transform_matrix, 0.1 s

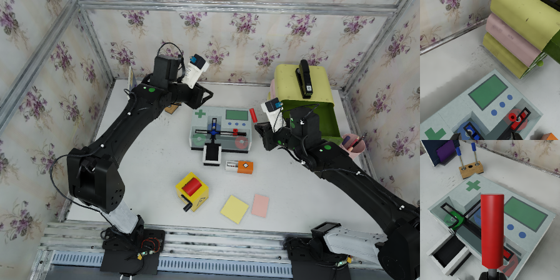R 325 -91 233, 66 58 -48, 63 -78 -8, 5. L 415 85 288, 54 -67 -51, -69 -70 19, 36. Camera -157 49 885, 54 2 -84, 5 -100 1
right matrix: 0.413 0.626 0.661 0.325 0.248 -0.776 0.580 -0.091 0.876 -0.075 -0.476 0.233; gripper: 0.005
left matrix: 0.480 -0.692 0.540 0.415 -0.249 -0.697 -0.672 0.085 0.841 0.188 -0.507 0.288; gripper: 0.036

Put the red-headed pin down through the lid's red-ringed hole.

right matrix: 0.170 0.697 0.697 0.328 0.158 -0.717 0.679 -0.062 0.973 -0.006 -0.232 0.270; gripper: 0.000
left matrix: 0.599 -0.762 0.245 0.371 -0.385 -0.543 -0.746 0.044 0.702 0.353 -0.619 0.303
